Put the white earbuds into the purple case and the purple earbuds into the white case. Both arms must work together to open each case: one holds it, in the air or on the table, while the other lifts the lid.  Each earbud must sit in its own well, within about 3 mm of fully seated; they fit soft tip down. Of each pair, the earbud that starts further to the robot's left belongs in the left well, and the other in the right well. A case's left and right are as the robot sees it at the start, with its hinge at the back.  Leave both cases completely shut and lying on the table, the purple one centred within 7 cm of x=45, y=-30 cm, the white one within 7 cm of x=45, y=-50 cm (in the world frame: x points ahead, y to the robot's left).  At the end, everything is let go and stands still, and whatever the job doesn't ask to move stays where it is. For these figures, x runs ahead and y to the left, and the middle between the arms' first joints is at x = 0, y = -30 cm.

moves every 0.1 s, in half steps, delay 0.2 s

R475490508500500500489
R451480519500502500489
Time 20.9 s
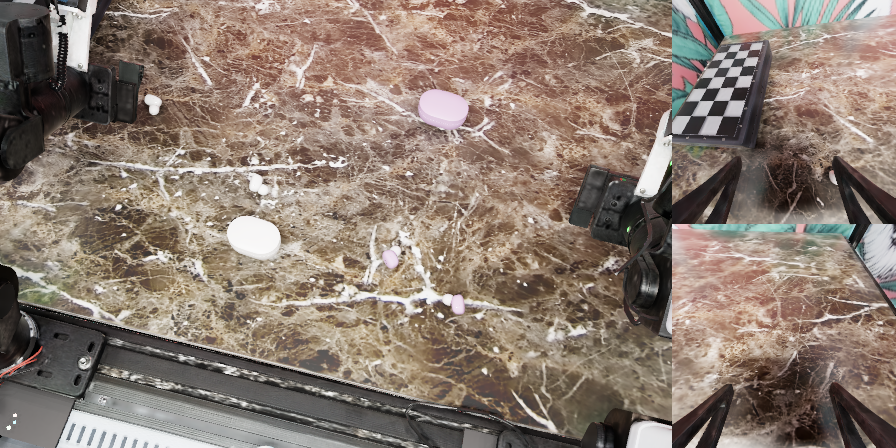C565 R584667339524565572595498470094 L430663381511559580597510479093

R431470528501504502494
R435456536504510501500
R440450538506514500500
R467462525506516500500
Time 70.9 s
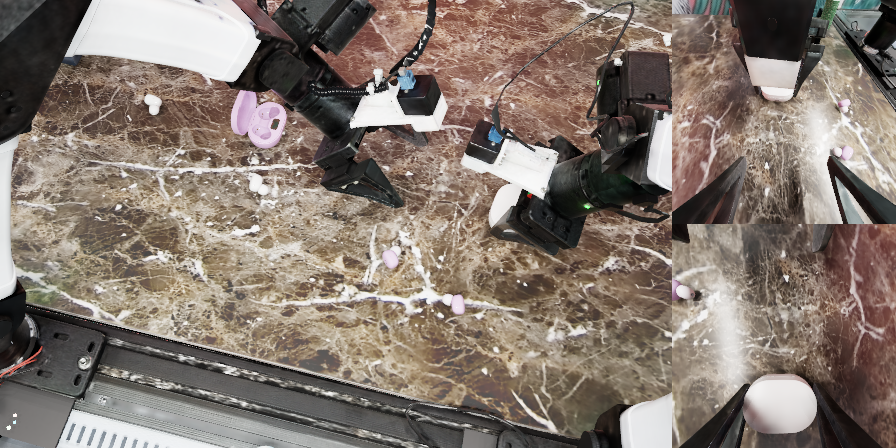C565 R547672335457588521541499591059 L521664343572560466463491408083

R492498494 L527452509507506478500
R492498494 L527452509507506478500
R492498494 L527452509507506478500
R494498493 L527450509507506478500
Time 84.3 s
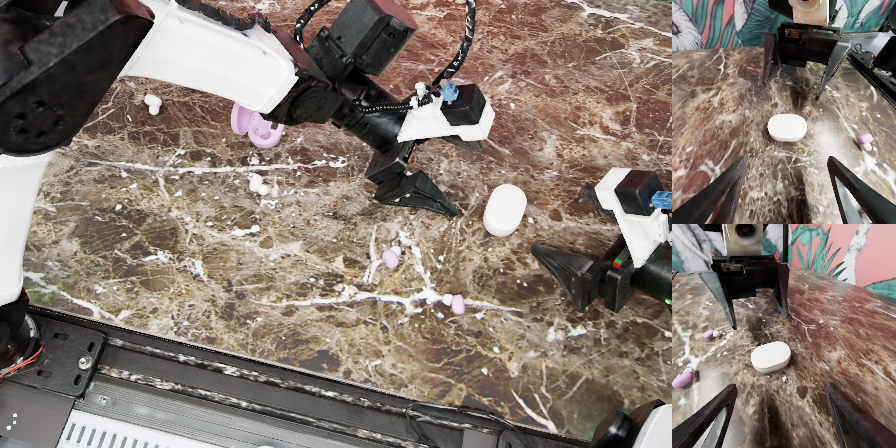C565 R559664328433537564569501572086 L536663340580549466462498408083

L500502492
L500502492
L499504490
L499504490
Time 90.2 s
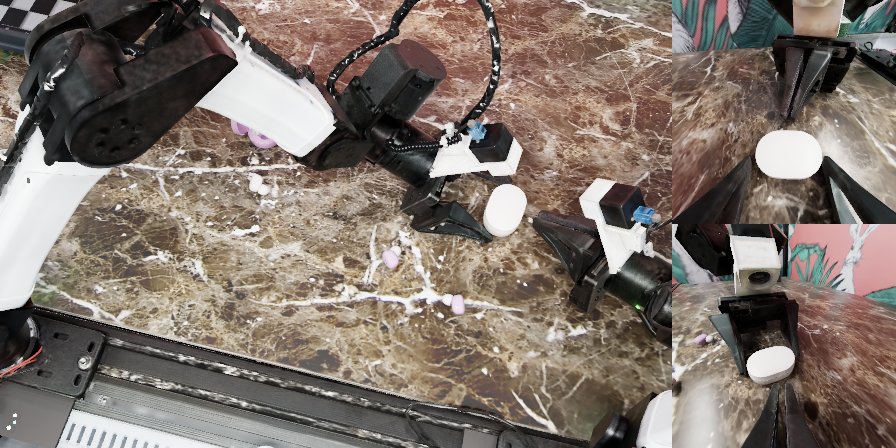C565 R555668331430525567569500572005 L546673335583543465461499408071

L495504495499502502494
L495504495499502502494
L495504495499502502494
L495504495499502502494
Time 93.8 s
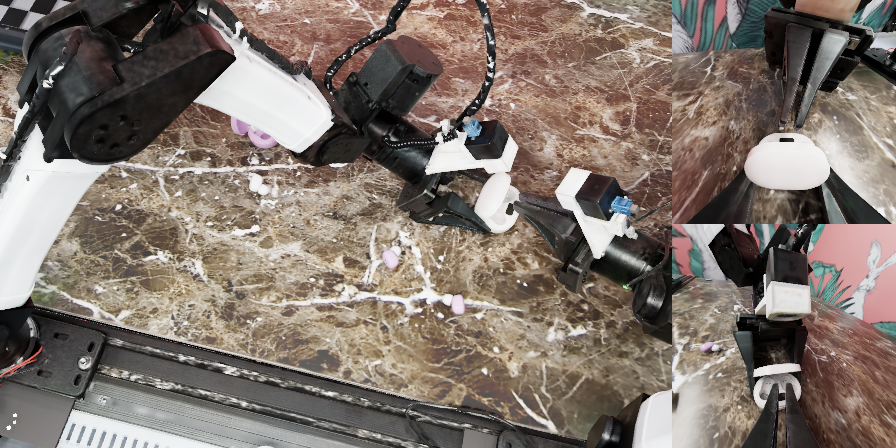C565 R549662333424521561559484579005 L545673336583543464460499408058

R497482505514498492500 L502504493
R500484506513498493500 L500504494
R500488506511498493500 L501504496
R497490505511498493500 L501504496
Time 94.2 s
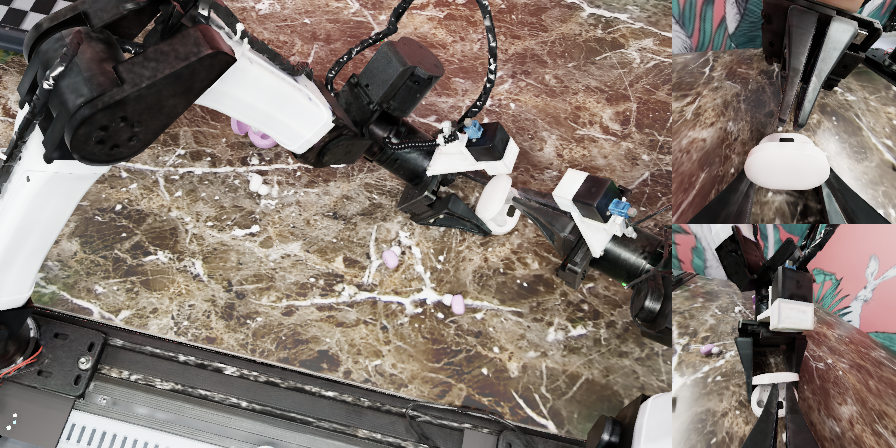C565 R548660334424519562558478579005 L545673336583543463460499408058

R499492504511498493500 L501504496
R499492504511500493500 L501504496
R501494504509500496500 L501504496
R501496504507500496500 L499504498
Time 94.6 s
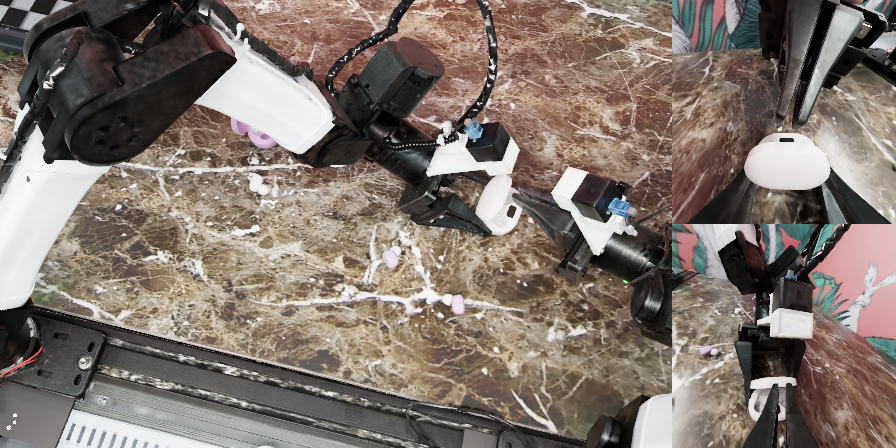C565 R548658334423518561557475578005 L545673335582543463460499408058

R509498502499504496500 L499504498
R514500498489506497500 L498504501
R525502493479512497500 L498504501
R535508491469516500500 L499504502
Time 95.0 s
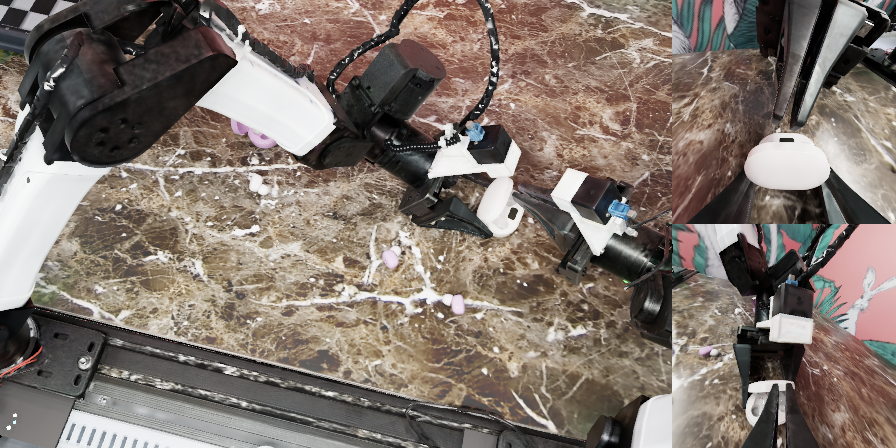C565 R547657333423518561556474578005 L546673335582543463460499409058

R541518489464518505500 L499504502
R536524488463518508500 L499504502
R530526488467516509500 L499504502
R521520493476512504500 L499504502
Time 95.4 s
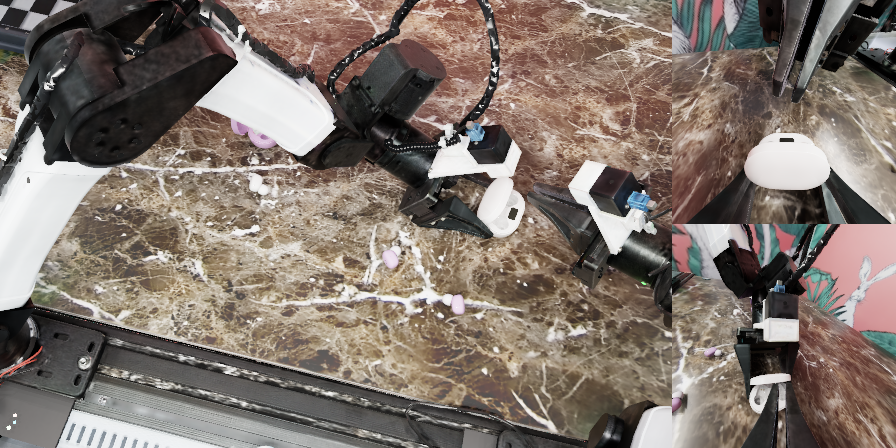C565 R552656331426523563561484577005 L546673335582543463460499409058

R522514498482510503500 L499504502
R525510502484510502500 L498504501
R530506503486512502500 L499504502
R527506501488510503500 L499504502
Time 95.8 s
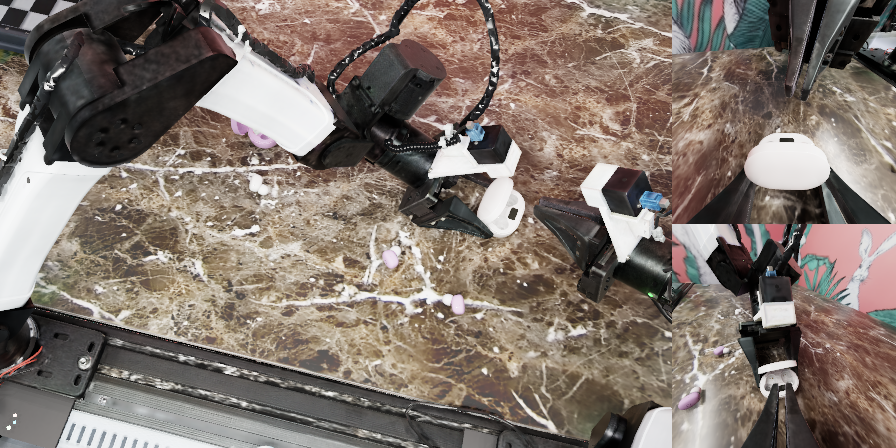C565 R553658329427526564565496576005 L546673335582543463460499409058

R523506500490508503500 L499504502
R517504502494506500500 L499504502
R514504505 L498504501
R512504505 L499504502
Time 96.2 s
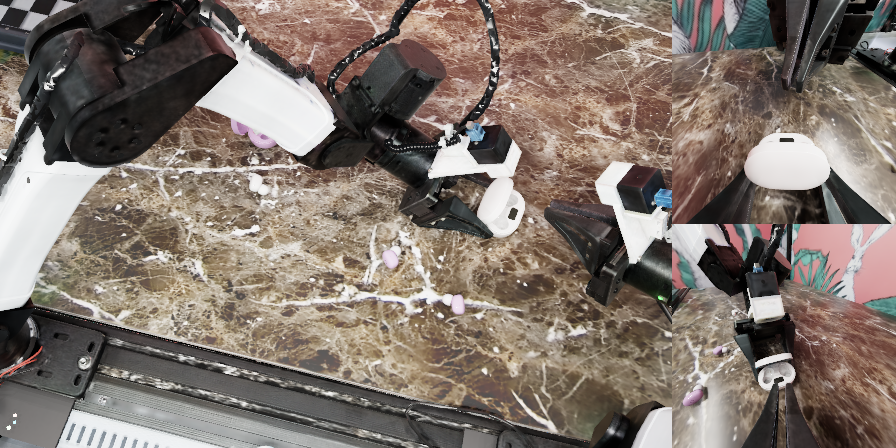C565 R556658329429527565568501573005 L546673335582543463460499409058

R512502505 L499504502
R512502505 L499504502
R512502507 L499504502
R512502507 L499504502
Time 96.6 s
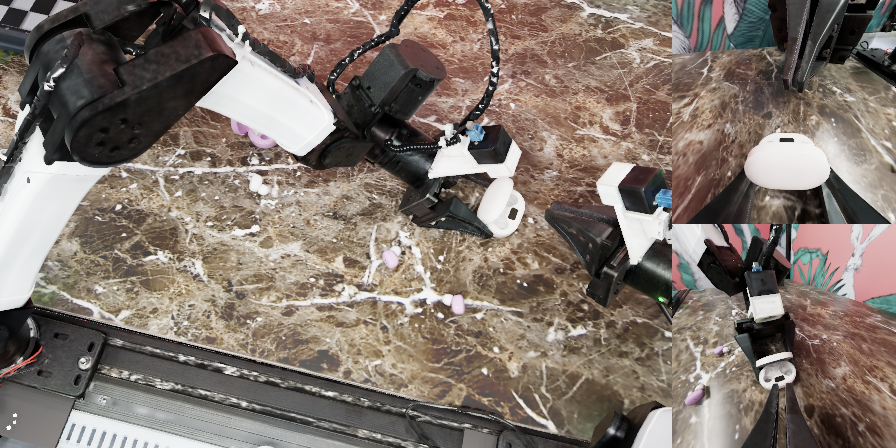C565 R555658328429527565568502573005 L546673335582543463460499409058

R512502507 L499504502
R512502507 L499504502
R512502507 L498504501
R512502507 L498504501
R512502507 L499504502
R512502507 L499504502
R512502507 L498504501
R510502508 L499504502
R507504504 L499504502
R504506501 L499504502
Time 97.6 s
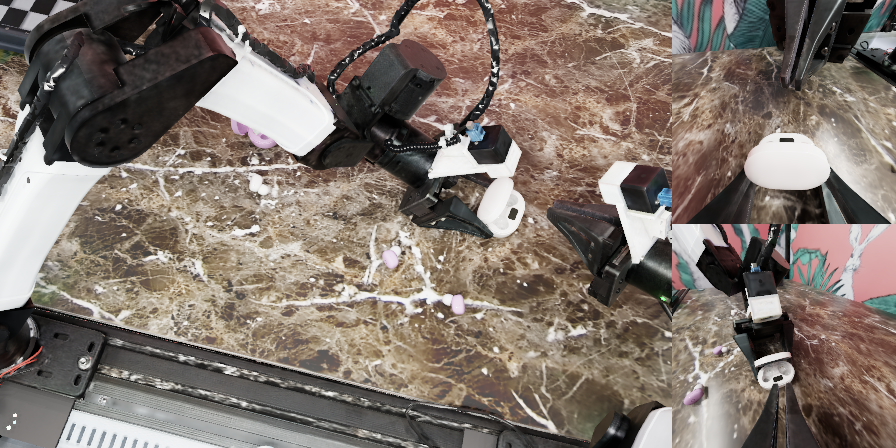C565 R556658329430527566568501573005 L546673335582543463460499409058

R504506501 L499504502
R504506501 L499504502
R504506501 L499504502
R502506501 L499504502
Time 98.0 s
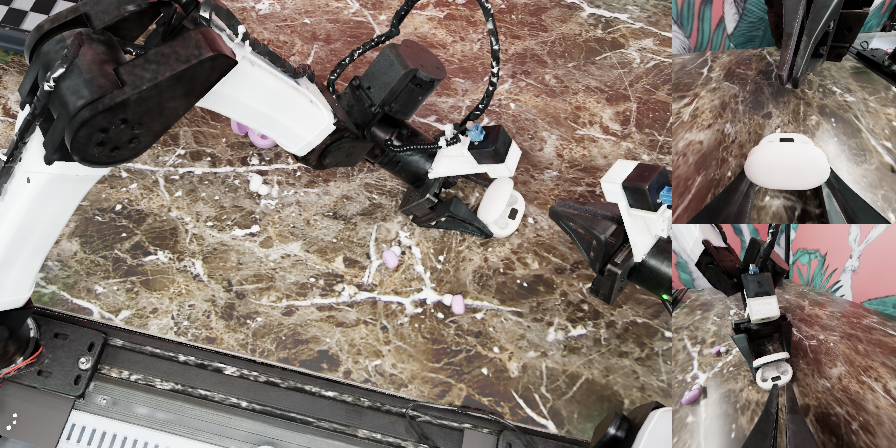C565 R556658329430527566568501573005 L546673335582543463460499409058

R502506501 L499504502
R502506501 L499504502
R502506501 L499504502
R502506501 L499504502
R502506501498502499540 L498504501499498502535
R502506501498502499540 L499504502499498502535
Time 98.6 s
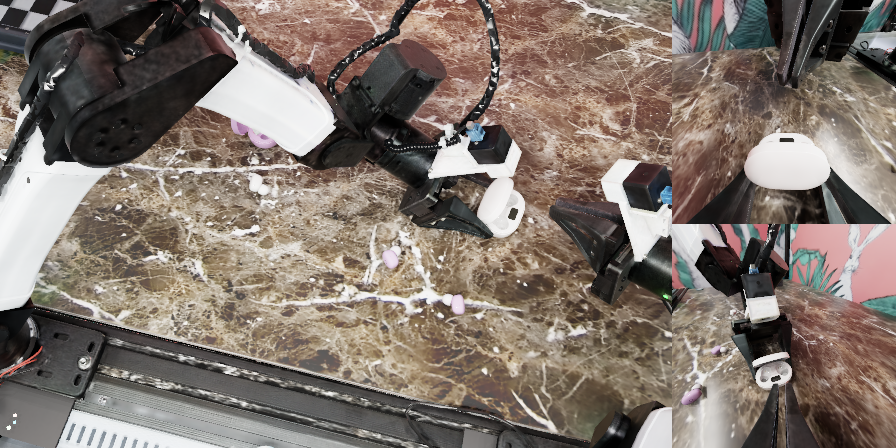C565 R557658329430527566568501573005 L546673335582543463460499409058

R502506501498500499521 L497504505499496502521
R502506501 L495504514
R502506501 L495504514
R502506499 L495504514
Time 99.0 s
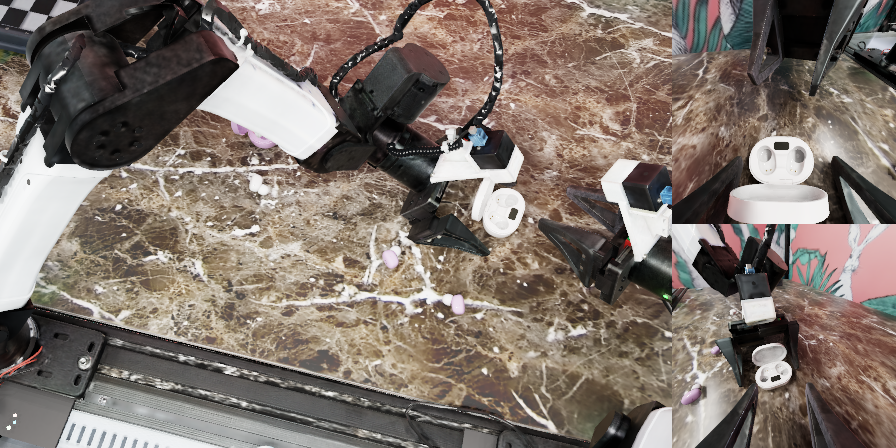C565 R557658329430528565568501573045 L546673333582543462459499409092

R497506495495494495500 L488492516
R493504487492486492500 L480480520
R484504477488476487500 L467458525
R474508463483466484500 L459438525
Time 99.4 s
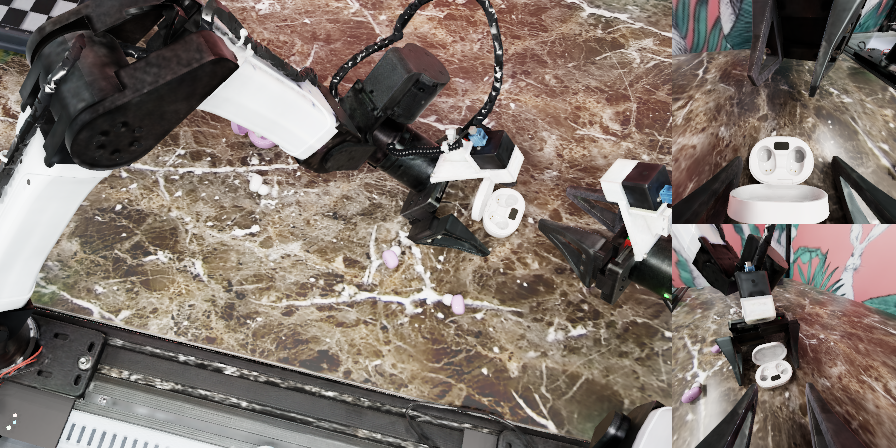C565 R557658330429529564567500575045 L546673333582544463459499409092

R464512447479460483500 L457420532
R455512437477456481500 L462402537504500491500
R452510434477458483500 L461388533509500485460
R456508435479462485500 L453380527510500483460
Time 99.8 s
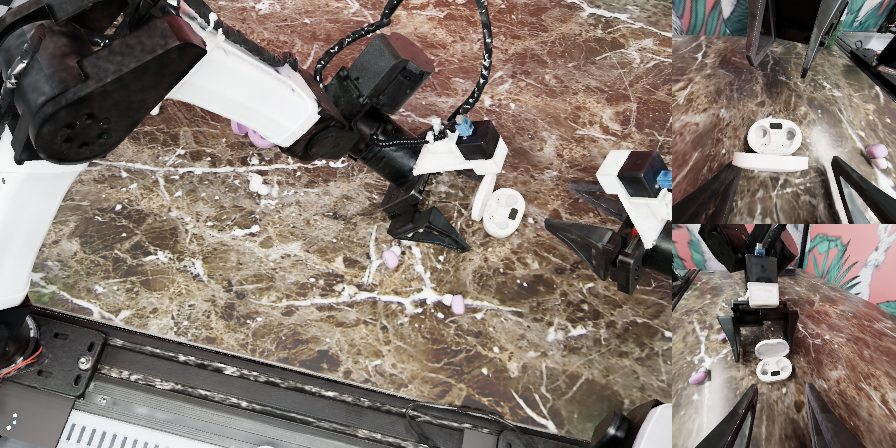C565 R556657328424540551554496584045 L538670335579549463463491408092

R464508441480466487500 L447382518510502481462
R467506446482468486500 L443388519510502481483
R468504450484468486500 L439396520512502482491
R470504450484468486500 L434404517510502483500
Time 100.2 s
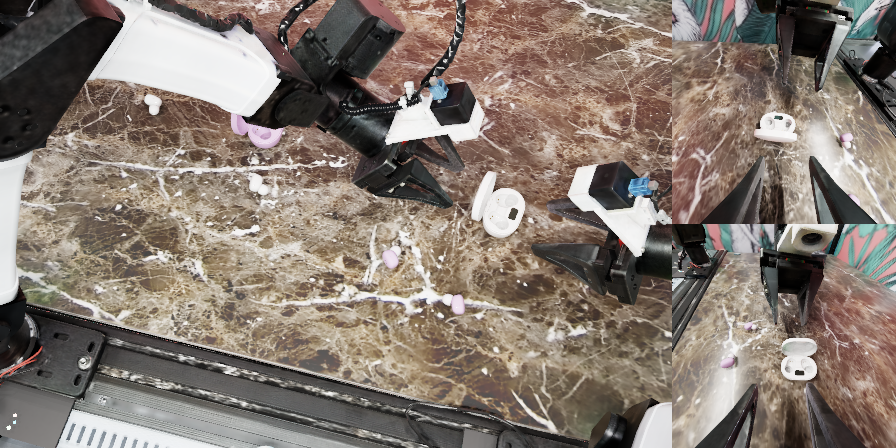C565 R552658322421549535539496592045 L529658338580551467466491406037

R471504452485468483500 L428412517510502483500
R473502453487470483500 L424418516510502483500
R473500453489470482500 L423424514510502483500
R476500455489470482500 L423434512510502483500
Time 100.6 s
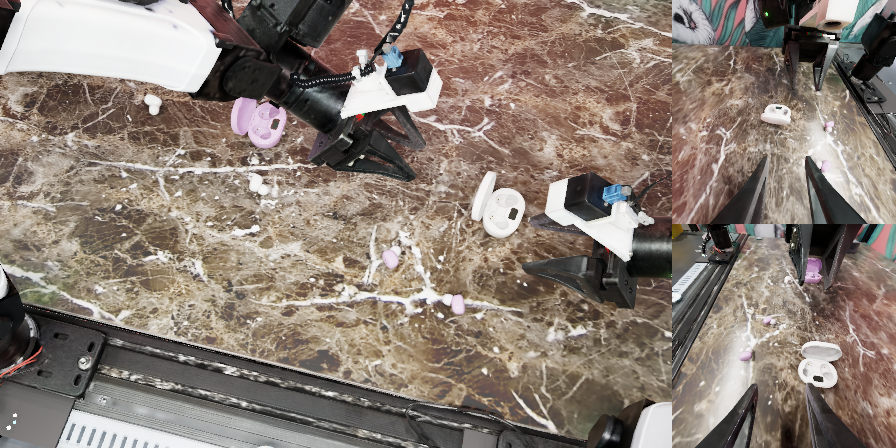C565 R548659317421557521524497597045 L517650340580552471471492405037

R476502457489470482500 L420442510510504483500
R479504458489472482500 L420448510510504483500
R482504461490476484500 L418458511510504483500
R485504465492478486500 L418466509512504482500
